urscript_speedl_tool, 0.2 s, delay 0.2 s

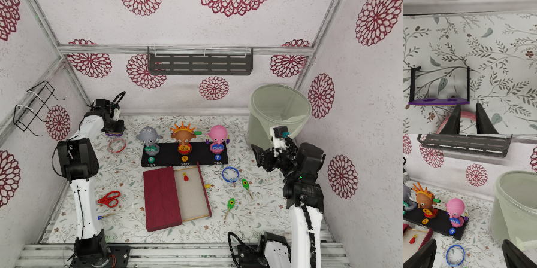R 225 566 428, -34 28 90, 93 -3 37, 79. L -431 822 715, 3 87 49, 100 0 -5, 18. Camera 887, 1 77 64, 100 -1 0

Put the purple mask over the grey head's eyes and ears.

speedl(in_tool([0.000, 0.002, -0.001, 0.02, 0.00, 0.00]), a=5) # right
rq_move(42) # right
speedl(in_tool([0.000, 0.000, 0.000, 0.00, 0.00, 0.00]), a=5) # left
rq_move(208) # left
